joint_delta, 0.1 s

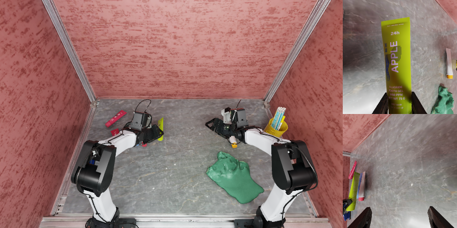R joints 9 103 63 -5 -27 35, 446 -156 109, 54 53 -65, -2 -76 -65, 74. L joints -15 103 61 -8 22 -36, 416 122 90, 47 -52 -71, 5 -79 61, 27. Camera -113 64 898, 64 0 -77, 0 -100 1

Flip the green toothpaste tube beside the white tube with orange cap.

R538502451670429658501 L498465448658592380473
